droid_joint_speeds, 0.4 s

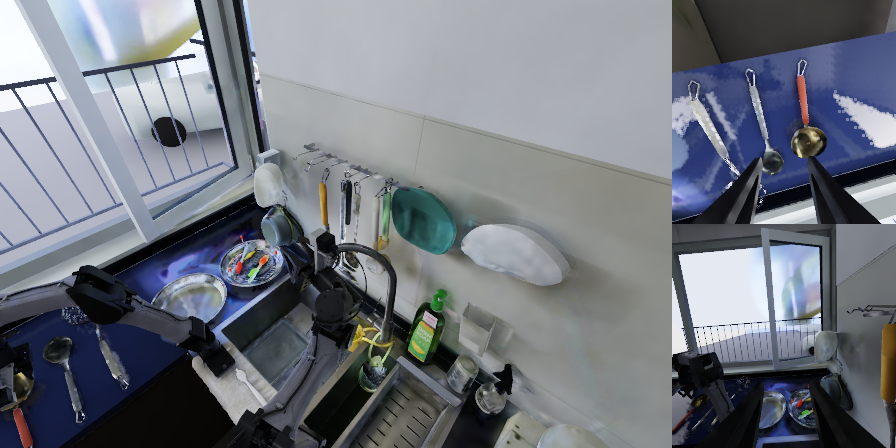R joints 14 66 59 54 -67 48, 212 -13 504, 3 95 30, 100 -1 -7, 50. L joints 154 119 119 -81 -2 -107, -393 412 187, -16 3 -99, -97 16 16, 49. Camera -95 -428 984, 57 52 -63, 67 -74 -1

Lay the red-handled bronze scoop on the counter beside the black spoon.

[0.00, 0.00, 0.00, 0.00, 0.00, 0.00, 0.45, 0.00, 0.00, 0.01, 0.00, 0.00, 0.00, 0.46]
